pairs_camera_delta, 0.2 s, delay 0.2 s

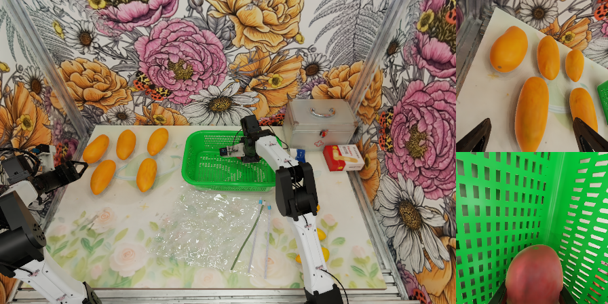R 73 8 1113, -13 20 97, -10 -98 19, 43. L -532 63 939, 26 -27 93, 88 -34 -34, 89. Camera 878, 1 -65 -76

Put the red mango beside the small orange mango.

R: position x=+3 y=-11 z=-24 rotation rx=+0.0 ry=+1.3 rz=+3.0 grip=-43 | L: position x=+0 y=+0 z=+0 rotation rx=+0.0 ry=+0.1 rz=+0.0 grip=-1
